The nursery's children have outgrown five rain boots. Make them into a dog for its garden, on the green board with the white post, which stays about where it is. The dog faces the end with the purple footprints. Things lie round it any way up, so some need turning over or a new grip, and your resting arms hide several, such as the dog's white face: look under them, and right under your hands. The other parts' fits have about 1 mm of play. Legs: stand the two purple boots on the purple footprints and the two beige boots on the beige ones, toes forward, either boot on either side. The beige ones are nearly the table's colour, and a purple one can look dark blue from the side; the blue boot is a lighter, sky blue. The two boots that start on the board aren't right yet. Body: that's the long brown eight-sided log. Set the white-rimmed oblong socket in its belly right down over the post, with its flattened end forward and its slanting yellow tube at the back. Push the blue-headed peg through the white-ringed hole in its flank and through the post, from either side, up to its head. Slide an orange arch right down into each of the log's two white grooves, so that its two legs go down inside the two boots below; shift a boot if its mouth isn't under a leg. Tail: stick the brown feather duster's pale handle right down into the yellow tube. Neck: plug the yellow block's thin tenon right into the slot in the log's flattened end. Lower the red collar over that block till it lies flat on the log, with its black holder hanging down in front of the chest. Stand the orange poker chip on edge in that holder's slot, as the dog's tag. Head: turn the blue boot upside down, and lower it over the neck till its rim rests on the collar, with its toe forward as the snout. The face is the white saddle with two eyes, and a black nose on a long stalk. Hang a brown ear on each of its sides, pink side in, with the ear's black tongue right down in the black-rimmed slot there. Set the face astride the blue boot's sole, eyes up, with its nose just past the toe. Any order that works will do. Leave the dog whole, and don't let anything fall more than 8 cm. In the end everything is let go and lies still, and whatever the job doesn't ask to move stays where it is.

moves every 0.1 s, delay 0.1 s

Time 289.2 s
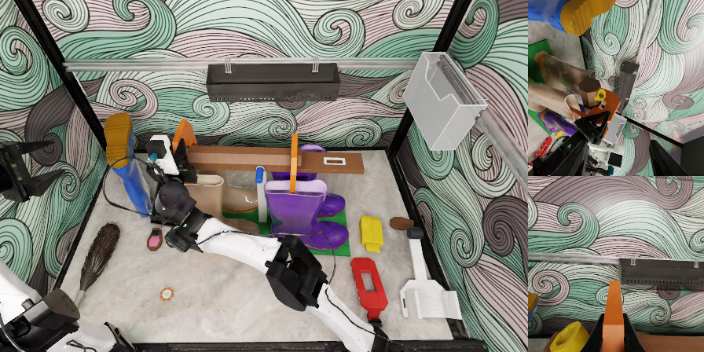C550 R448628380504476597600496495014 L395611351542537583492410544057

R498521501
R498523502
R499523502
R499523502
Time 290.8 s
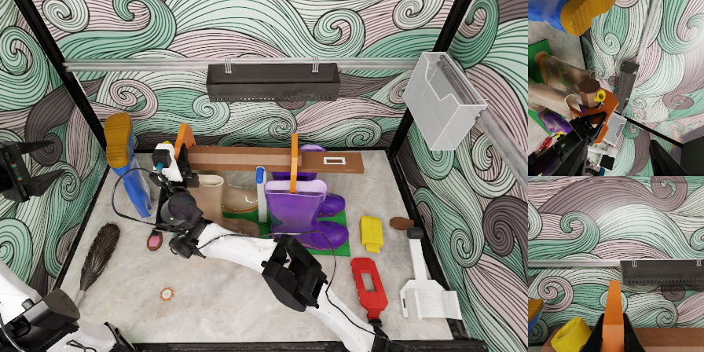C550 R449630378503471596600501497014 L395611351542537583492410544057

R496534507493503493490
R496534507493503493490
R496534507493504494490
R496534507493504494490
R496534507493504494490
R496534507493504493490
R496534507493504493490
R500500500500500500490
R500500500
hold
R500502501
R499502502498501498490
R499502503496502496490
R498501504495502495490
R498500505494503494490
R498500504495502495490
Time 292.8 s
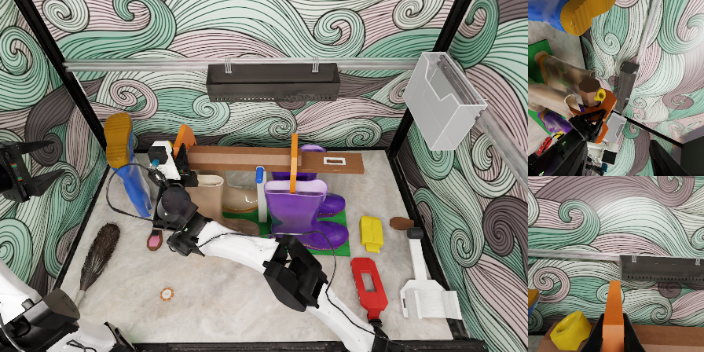C550 R448631379503476597600495495014 L395611351542537583492410544057

R501496500
R500496500
R501496500
R501496500
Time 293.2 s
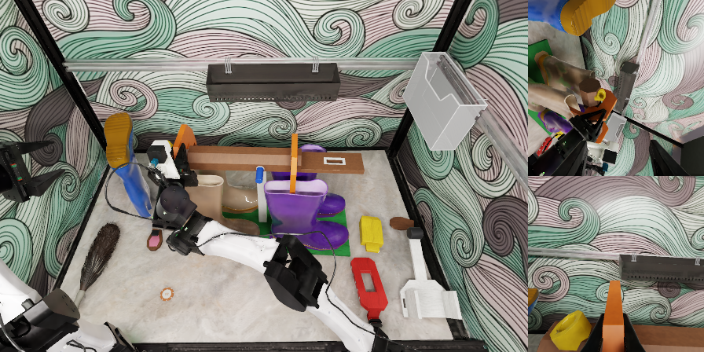C550 R448631380503477597600494495014 L395611351542537583492410544057

R501496500
R501496499
R501496499
R501496499
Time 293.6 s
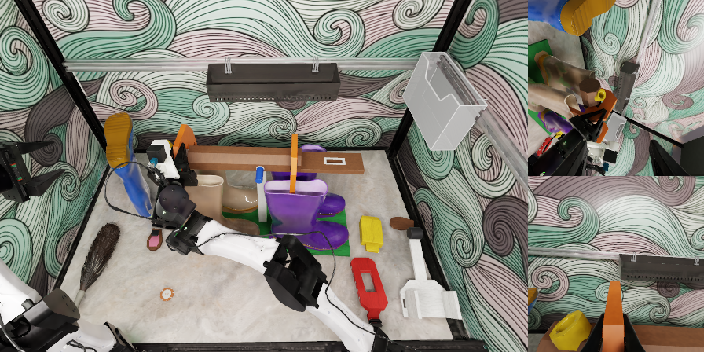C550 R448631380504478597600494494014 L395611351542537583492410544057

R501499500502500502490
R502501501503501503490
R502503501502501503490
R501505501
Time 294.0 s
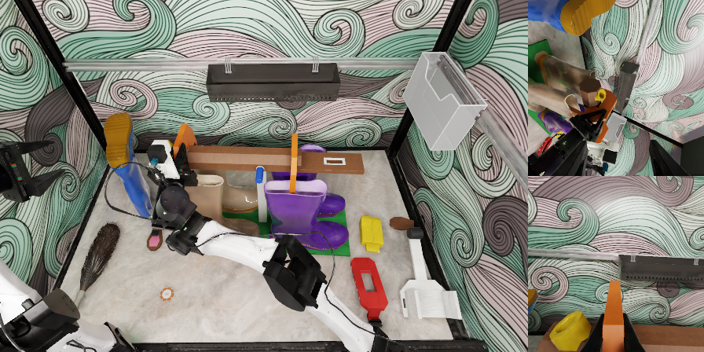C550 R448631380505476597600495494014 L395611351542537583492410544057

R501507501
R500508501
R500510502
R500512502
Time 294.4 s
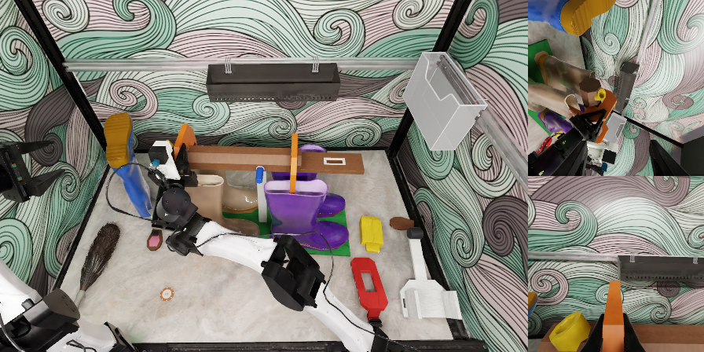C550 R448631380506476597600497493014 L395611351542537583492410544057

R500512502
R500512502
R499512502
R499512502
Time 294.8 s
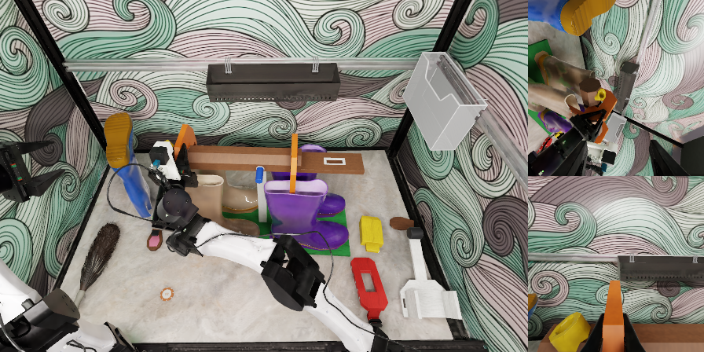C550 R448631380506475597600498493014 L395611351542537583492410544057

R499512502
R499512502
R499511502
R499509502
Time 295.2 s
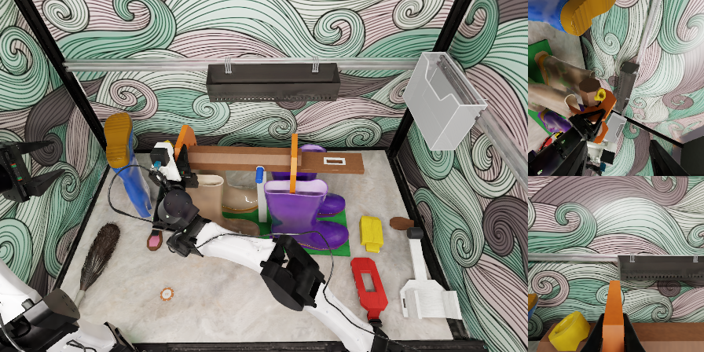C550 R448632379506475597600499494014 L395611351542537583492410544057

R498509502499500497490
R499505502
R499503501
hold
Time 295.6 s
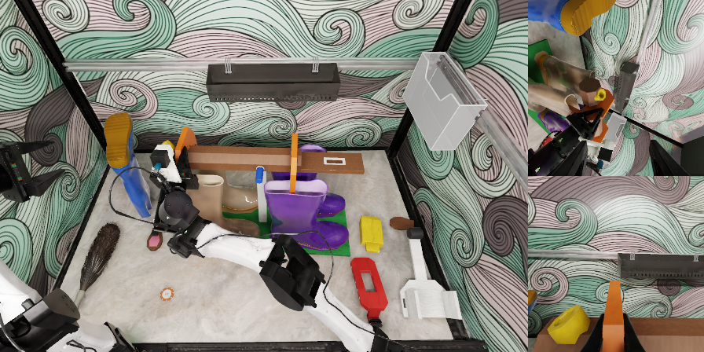C550 R448634380505475597600497494014 L395611351542537583492410544057

hold
hold
hold
hold
hold
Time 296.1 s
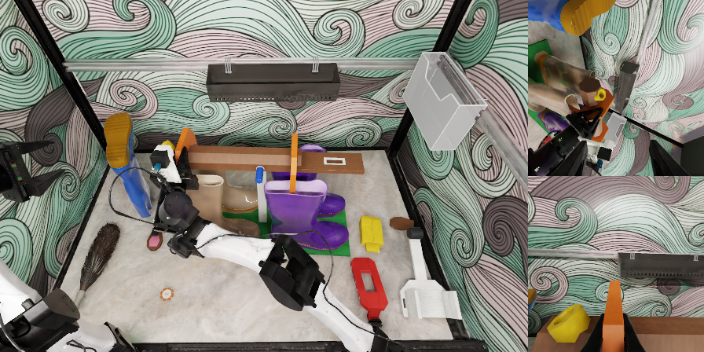C550 R448634380505475597600497493014 L395611351542537583492410544057

hold
R499502501499500499490
R498504501
R499506501
R499507501
R499509500
R499510500
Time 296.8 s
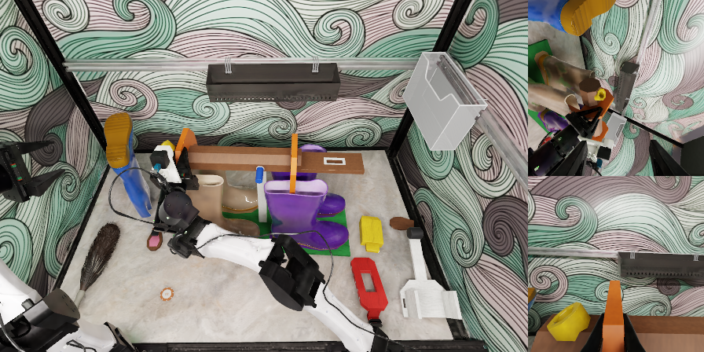C550 R448635380505476597600496493014 L395611351542537583492410544057

R499511501
R499510501
R499511501
R499511501
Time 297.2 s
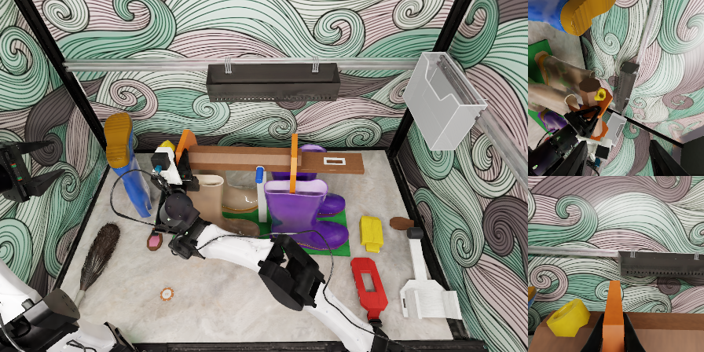C550 R448636380505475597600496494014 L395611351542537583492410544057

R499511501
R499509501
R499508501
R499507501
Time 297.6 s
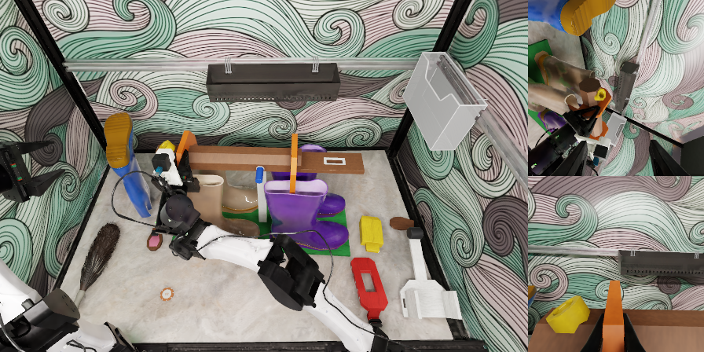C550 R448637380505475597600496494014 L395611351542537583492410544057

R499507501
R499507501
R499506500
R499505500
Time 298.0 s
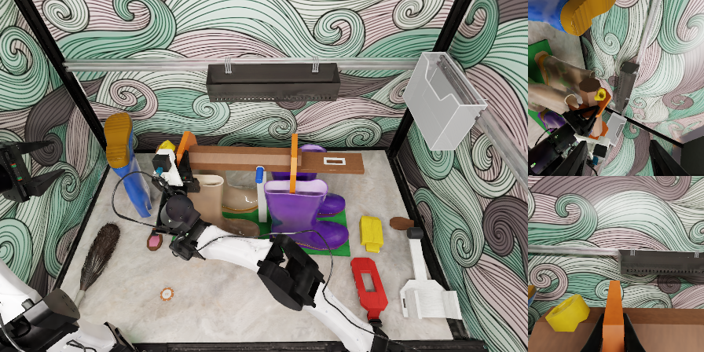C550 R448637380505475597600496494014 L395611351542537583492410544057

R499505500
R499505500
R498504500
R498504500
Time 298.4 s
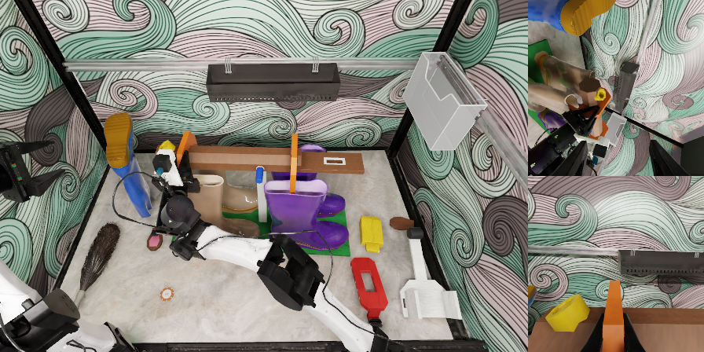C550 R448637380505475597600497494014 L395611351542537583492410544057

R498504500
R498504500
R498504500
R498504500
R498504500
R498504500
R499503500
R499503500
R499503500
R499503500
R499502500
R499502500
R499502500
R499502500
R499502500
R499502500
R499502500
R499502500499500500514
R499502500499500499514
R499502501499500499512
hold
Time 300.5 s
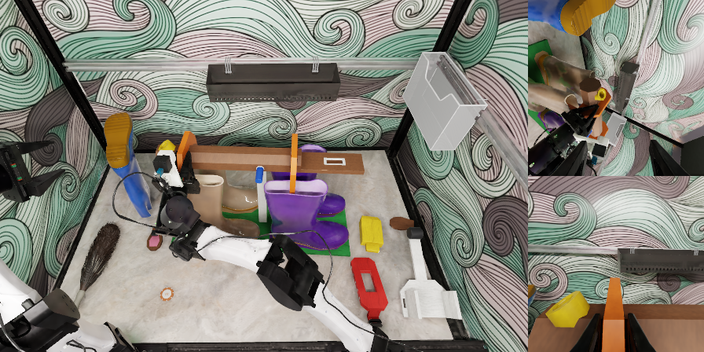C550 R448638380506476597600497493025 L395611351542537583492410544057

R499499501
hold
R499499501
R500499501
hold
R499497487
R498495472
R498492459
R500484452
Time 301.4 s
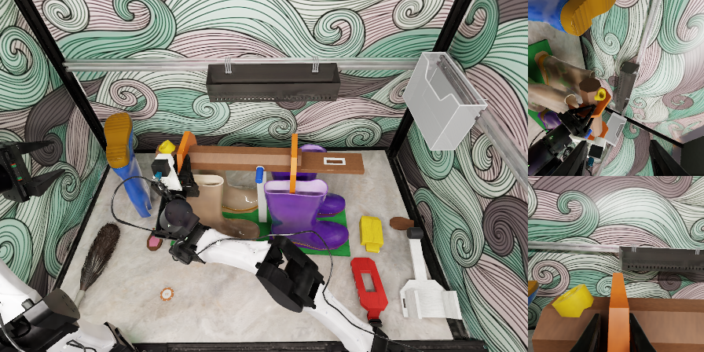C550 R447641377505477597600494494026 L395611351542537583492410544057

R514470458497501505500
R522452461496497511500
R535445466494497514506
R533439476498498519506
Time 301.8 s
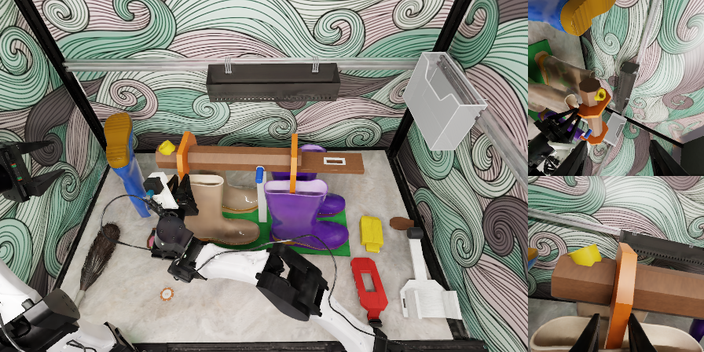C550 R447648368504487599597479493028 L395611351542537583492410544057

R540439482498499522500
R544449485497499522500
R552459486495500520500
R557457487495500521506
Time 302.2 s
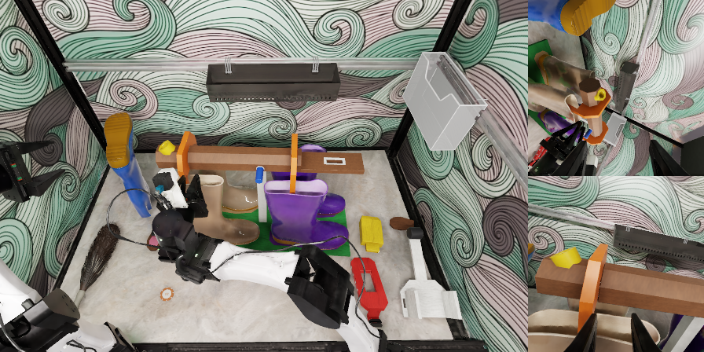C550 R456643363504497600598480495032 L395611351542537583492410544057

R559457490496501522506
R546460491499500521500
R543464491499499520500
R542468490498498520500
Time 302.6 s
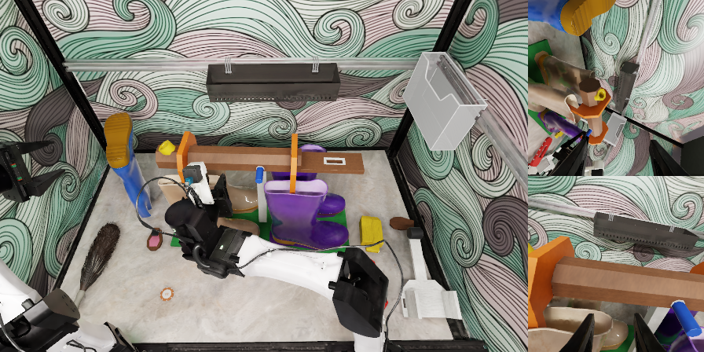C550 R471641362508507599598483493037 L395611351542537583492410544057

R540467490498498519500
R544462490498499521507
R545462489498499521507
R546466489497498521500
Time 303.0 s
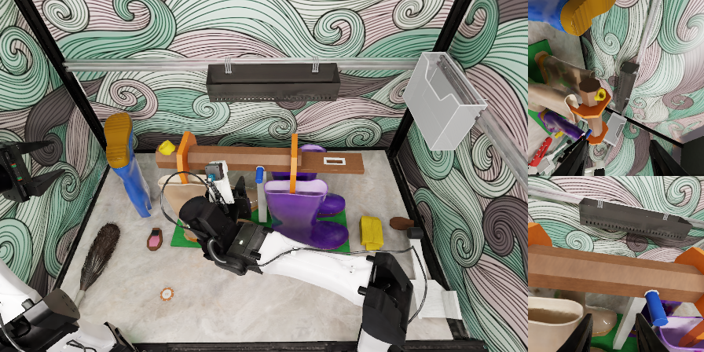C550 R483641361509516598598483494042 L395611351542537583492410544057

R548469489496498520500
R547470488496498520500
R547471488495499520500
R532472490498498519500
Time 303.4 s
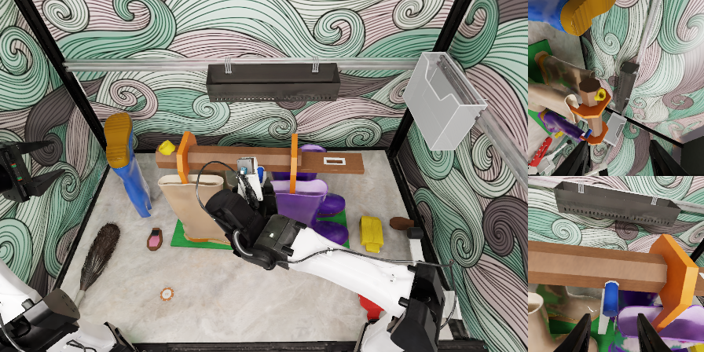C550 R498641359510527596599486493043 L395611351542537583492410544057

R532474490498498518508
R534476491497498518508
R541476491496499519500
R531472492500499519500
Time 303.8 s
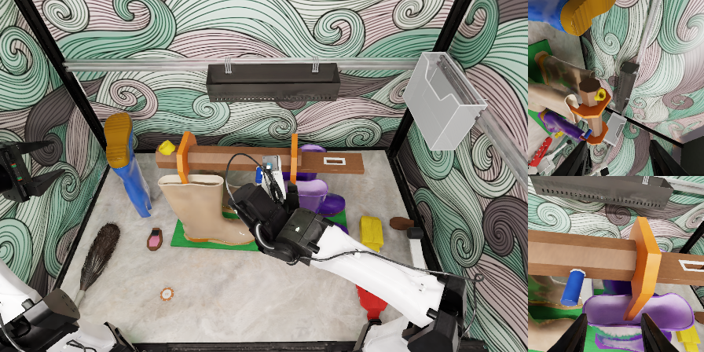C550 R510643358511538592599487493050 L395611351542537583492410544057

R529473490500499518500
R530477490499498517500
R538479492497499517500
R527475492501499517500
